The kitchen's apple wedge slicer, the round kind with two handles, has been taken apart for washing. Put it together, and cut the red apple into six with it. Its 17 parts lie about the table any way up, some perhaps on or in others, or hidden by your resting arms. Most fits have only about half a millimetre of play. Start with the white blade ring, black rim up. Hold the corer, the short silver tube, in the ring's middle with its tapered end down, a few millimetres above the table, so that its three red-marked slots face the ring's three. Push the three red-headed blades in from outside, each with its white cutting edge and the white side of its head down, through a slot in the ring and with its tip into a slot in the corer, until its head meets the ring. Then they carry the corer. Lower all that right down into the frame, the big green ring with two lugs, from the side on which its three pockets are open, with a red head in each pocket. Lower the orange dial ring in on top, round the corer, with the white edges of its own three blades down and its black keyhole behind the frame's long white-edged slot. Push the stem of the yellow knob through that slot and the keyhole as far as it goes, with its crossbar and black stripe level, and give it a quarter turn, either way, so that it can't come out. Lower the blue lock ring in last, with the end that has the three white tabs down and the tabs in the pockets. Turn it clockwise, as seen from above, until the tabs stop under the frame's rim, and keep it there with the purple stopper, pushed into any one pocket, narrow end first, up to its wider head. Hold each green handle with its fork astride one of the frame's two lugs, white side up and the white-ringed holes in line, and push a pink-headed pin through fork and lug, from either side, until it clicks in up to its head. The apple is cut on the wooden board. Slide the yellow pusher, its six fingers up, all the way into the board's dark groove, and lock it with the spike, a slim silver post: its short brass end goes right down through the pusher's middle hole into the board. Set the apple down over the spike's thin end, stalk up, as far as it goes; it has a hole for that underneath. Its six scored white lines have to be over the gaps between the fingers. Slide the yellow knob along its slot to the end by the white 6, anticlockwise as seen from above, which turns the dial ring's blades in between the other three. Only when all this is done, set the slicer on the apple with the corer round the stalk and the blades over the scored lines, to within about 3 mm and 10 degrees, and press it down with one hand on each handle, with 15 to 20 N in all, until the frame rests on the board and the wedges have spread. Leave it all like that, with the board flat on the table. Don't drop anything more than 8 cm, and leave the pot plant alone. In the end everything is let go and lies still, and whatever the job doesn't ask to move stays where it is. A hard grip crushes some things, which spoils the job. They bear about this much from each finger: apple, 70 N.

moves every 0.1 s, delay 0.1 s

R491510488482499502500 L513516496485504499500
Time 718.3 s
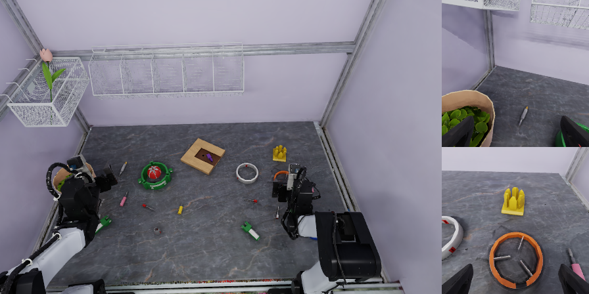C551 R562707377504544590600497497093 L391675373476519595596491527093

R482519476465498504500 L526531492470509497500
R471496466455498504500 L545530481454515497500
R466475457450498504500 L558523470445520497500
R467458447451499501500 L565510457443522498500
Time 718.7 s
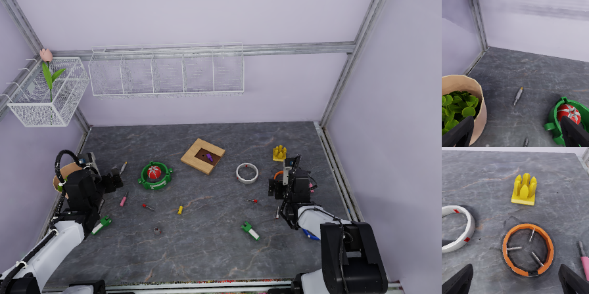C551 R556704376500563578600499501093 L399680372484544588598495520093

R469447439452499499500 L564506446442522500500
R472440437458498497500 L557504444446520503500
R476435438464498496500 L549498445452518504500
R484451451475499497500 L535494460467513504500
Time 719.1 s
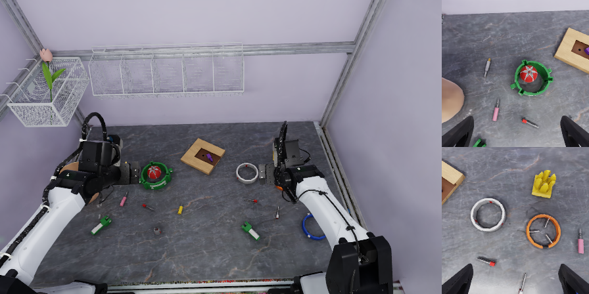C551 R544681370495582557600502506093 L421673366503578563600500496093

R491474465482500497500 L527490475479509502500
R499498474485501497500 L513496482488504501500
R501503483489501497500 L506499487492501500500
R503503488493501498500 L502502490494500500500
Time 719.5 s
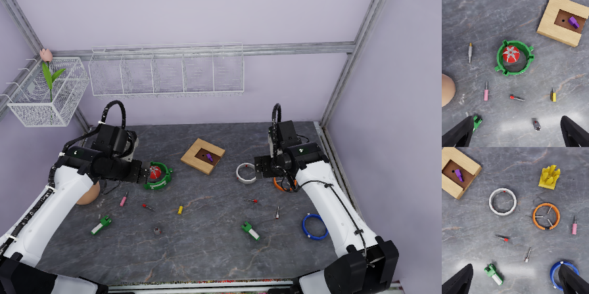C551 R539669363495589546600502508093 L429669361506588546599501485093

R502501492496501498500 L502500494496500500500
R501499495 L503498497
R501498496 L503498498
R500498497 L503498498
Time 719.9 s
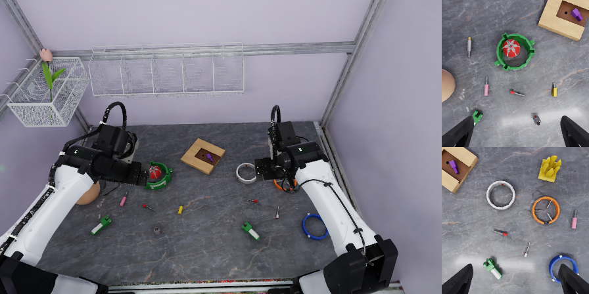C551 R540670361496590542600501508093 L429670360506590543599501485093

R500498498 L502499498
hold
hold
hold
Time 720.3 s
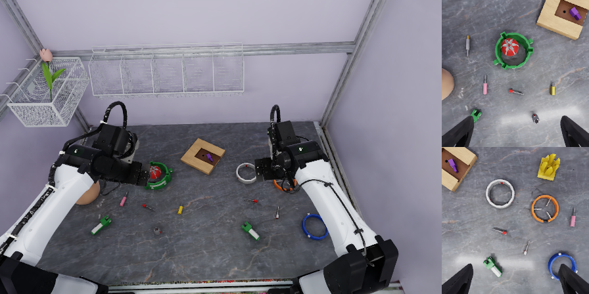C551 R540669361497591542600500507093 L430669359506590542599500485093

hold
hold
R487497500501496501488 L494505492
R474493499501493501488 L487511484499501500500
R454497514504488502474 L477521468497502501500
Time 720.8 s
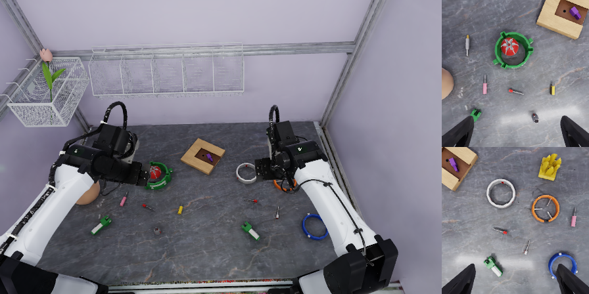C551 R538669360496591542600500509085 L430670358506591541599500485093

R443503529506486503480 L469525458496503501500
R440517543507486503473 L466527454497503501500
R440524552508486503483 L469528455497503500500
R444529555508486504480 L476524465498502500500
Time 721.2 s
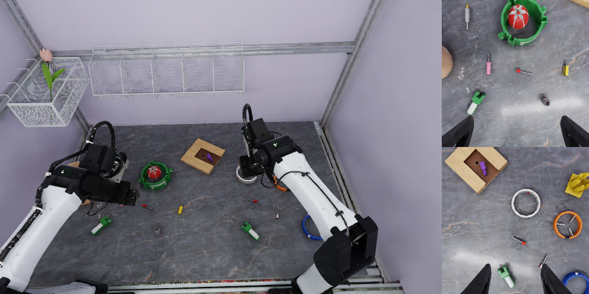C551 R521673367489590542597500524050 L420679344505593535599500486093

R446529557508486504489 L482519474498501500500
R450532556508486504491 L491511487
R451534556507486504500 L495508493
R454538554506487504500 L498505497
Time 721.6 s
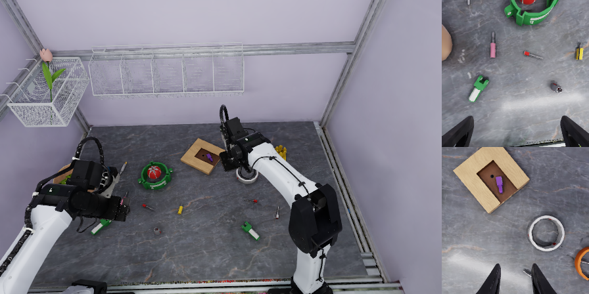C551 R506687383485589542594499535033 L415683337505594533599499487093

R457540554505487504500 L498504497
R463539550504489503500 L497504497
R469537547503490503500 L497504497
R477527538503493503500 L498503498
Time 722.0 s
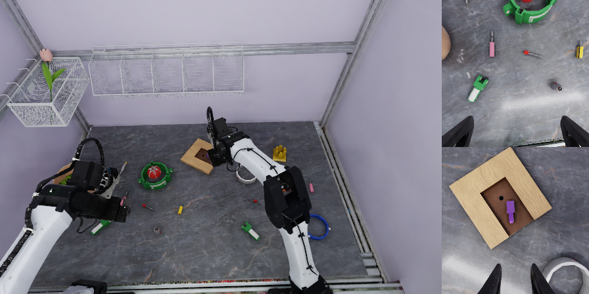C551 R494702399480589542590500544032 L415684336506594533599499486093

R484520530503495503500
R491509517503496502500
R495502511502497502500
R498499506502497502500
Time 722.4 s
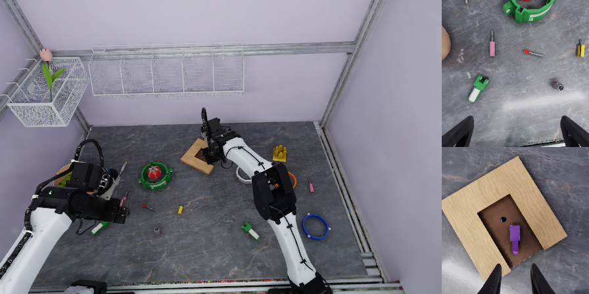C551 R489709407478588542588499547032 L415685336506594533599499485093

R499499506501498502500
R499503504
R499503503
R499503502
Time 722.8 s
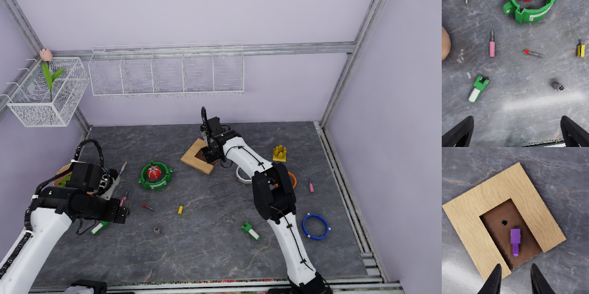C551 R488708408477587543588500548032 L415685336506594533599499485093

R500503502
R501502503
R502501502
R502500502
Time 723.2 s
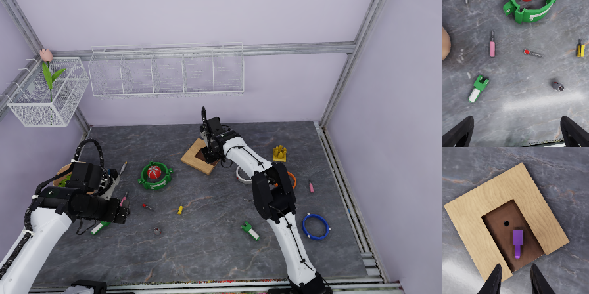C551 R488709408476587542587501549032 L415685336506594533599499485093

hold
hold
hold
R495506506502500501500
R490512511503500501500
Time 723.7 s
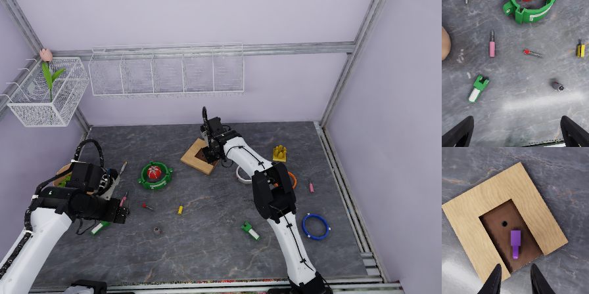C551 R489709408476587542587501549032 L415685336506594533599499485093

R489517513
R490519511
R493515508
R494510507
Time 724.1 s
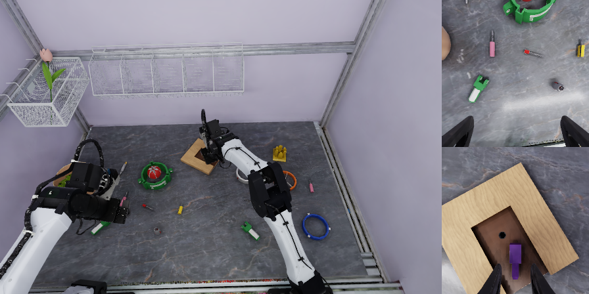C551 R487715412475587543587500549032 L415685336506594533599499485093

R495504505
R496500503
R497499501
R498498501
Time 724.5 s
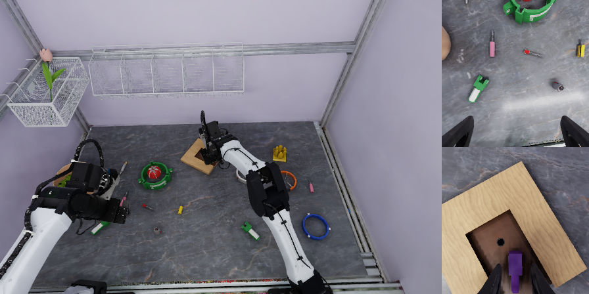C551 R486718413475586544587500549032 L415685336506594533599499485093

R498499500
R498500500
hold
R499500500500500500468
R499500500499500500468
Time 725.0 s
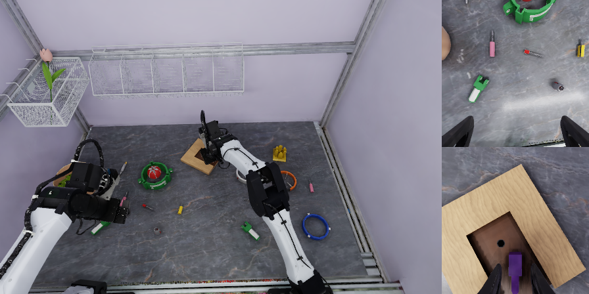C551 R486717414475586544587500549022 L415685336506594533599499485093

R499501499499500500487
R500501498499500499488
R501503496498500499488
R501502496
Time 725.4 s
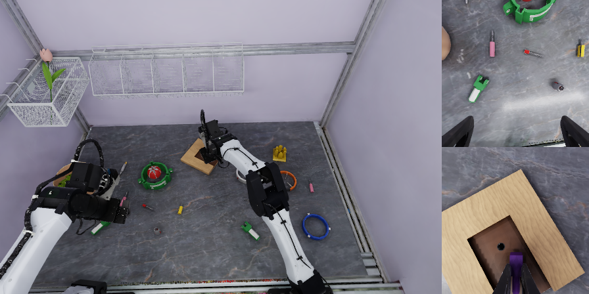C551 R485717415474585545587500549013 L415685336506594533599499485093

R501502497
R500501498
hold
hold
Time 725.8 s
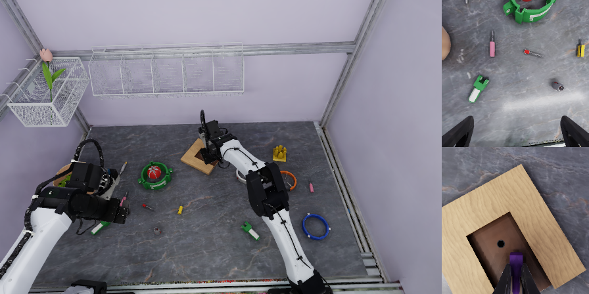C551 R486717414475586544587500549013 L415685336506594533599499485093

hold
R503486499
R506471498500502500490
R526459488500505500490
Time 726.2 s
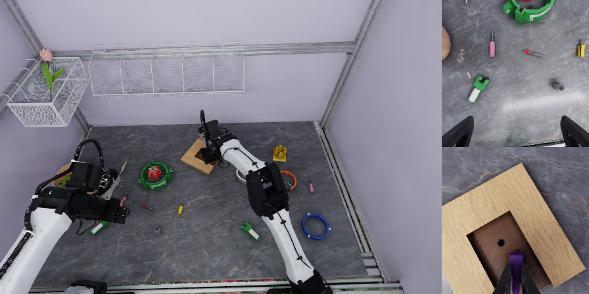C551 R486717413475587543587501549013 L415685336506594533599499485093

R545448479501508501490
R563441469501511501490
R573432473504514502490
R577435474505517502490
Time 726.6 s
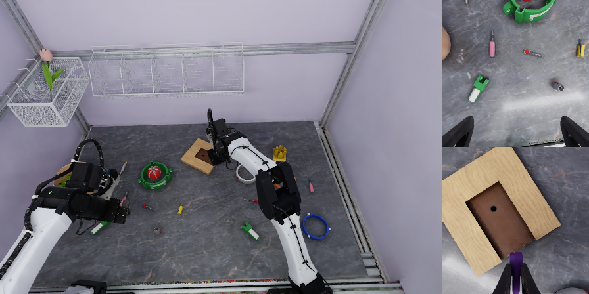C551 R497708404479589540590502544013 L415685336506594533599499485093

R578447470503517501490
R577459464500518500490
R577465461499518499490
R578467459499519499490
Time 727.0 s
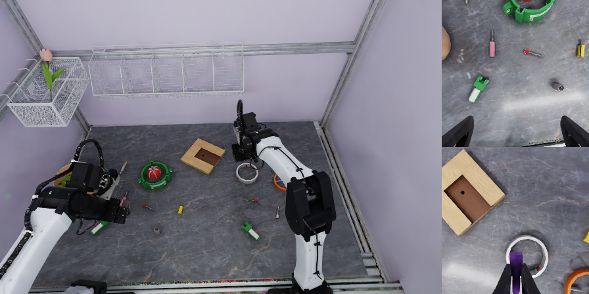C551 R518693397485588545596502529013 L415685336506594533599499485093

R578469457500520499490
R579472457501522500490
R579476458502523500490
R579485456501526500490
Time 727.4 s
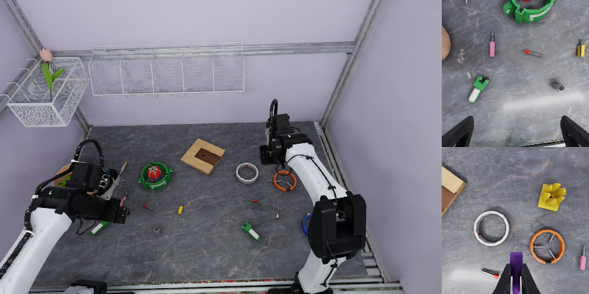C551 R545683384496588547600502506013 L415685336506594533599499485093

R578493453501528499490
R575507453503533499490
R573517456505537499490
R562532467509541499490
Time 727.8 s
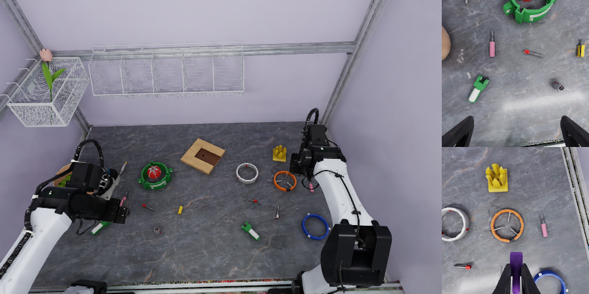C551 R570684371511589545597501475013 L415685336506594533599499485093

R553542479514543498490
R528553489513537498490
R511556497512531498490
R500545502508520498490
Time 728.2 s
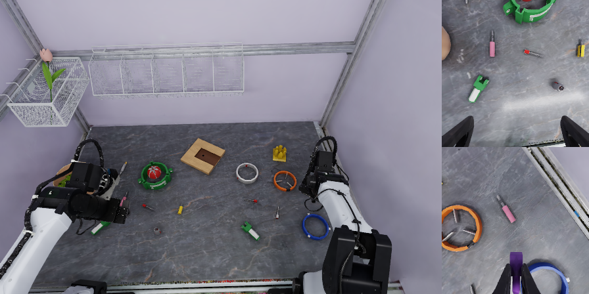C551 R582702360527588538580501441013 L415685336506594533599499485093

R493540502503510498490
R497520502503506498490
R502506502504504497490
R505498501504504497490
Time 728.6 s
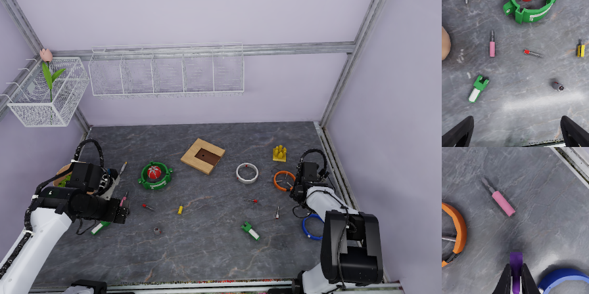C551 R579715360531589535574501433013 L415685336506594533599499485093

R505498499503503497490
R504499497502502498490
R504500497
R503500497
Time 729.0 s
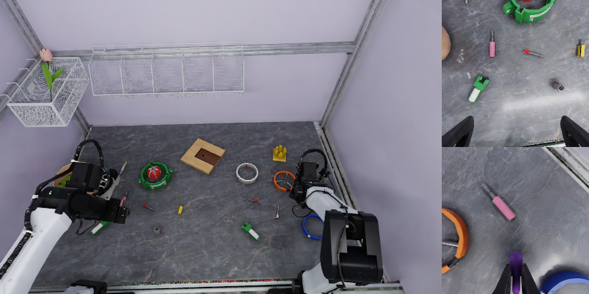C551 R580715360532588536573501431013 L415685336506594533599499485093

R502498498
R502496500
R501496500
R501497500
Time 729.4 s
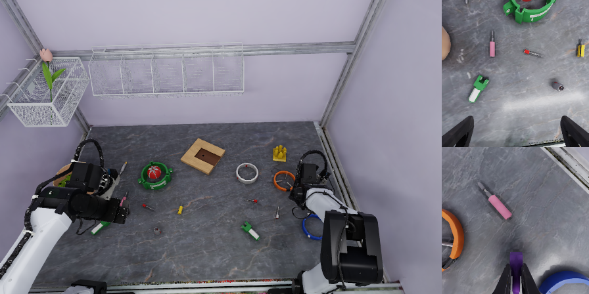C551 R580716359534587536572500431013 L415685336506594533599499485093

hold
hold
hold
R501505504502500499490
R501511508505500498490
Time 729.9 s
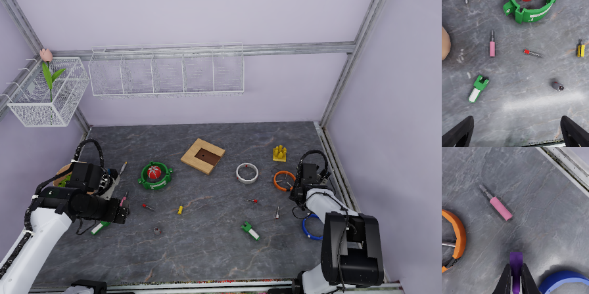C551 R580715360534586537572501431013 L415685336506594533599499485093

R501515504503500498490
R501518500500501499490
R500514500
R499510501
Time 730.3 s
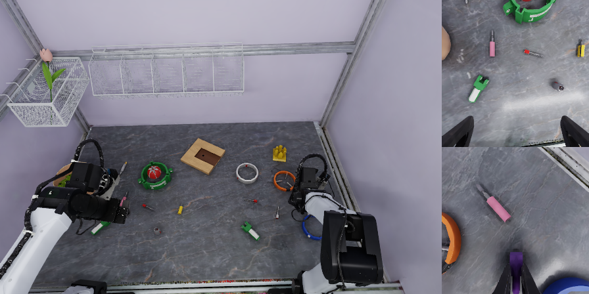C551 R581718360535585539572502431013 L415685336506594533599499485093

R499506501
R499506500
R499507500
R499507500
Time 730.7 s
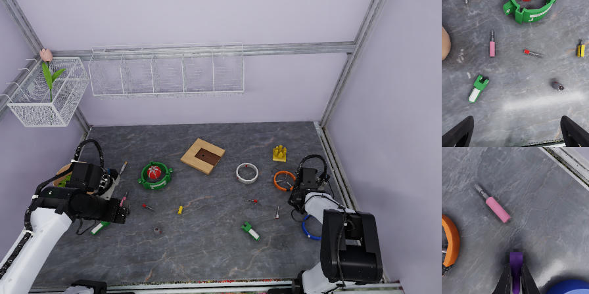C551 R581719360536585540571503430013 L415685336506594533599499485093

R499506499
R499503500
hold
hold
